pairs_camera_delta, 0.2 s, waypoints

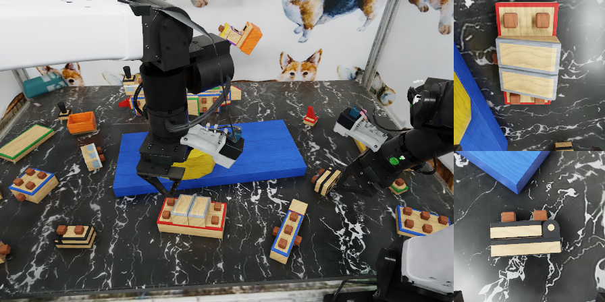R 262 48 597, -37 40 84, 71 -46 53, 89. L -87 37 499, -2 75 66, -13 65 -75, 83. Camera 505, 0 -74 -67

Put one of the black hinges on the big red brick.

R: position x=-4 y=-3 z=+0 rotation rx=+0.9 ry=-1.3 rz=+0.7 grip=+1 | L: position x=+0 y=+0 z=+0 rotation rx=+0.1 ry=-0.1 rz=+0.1 grip=+1
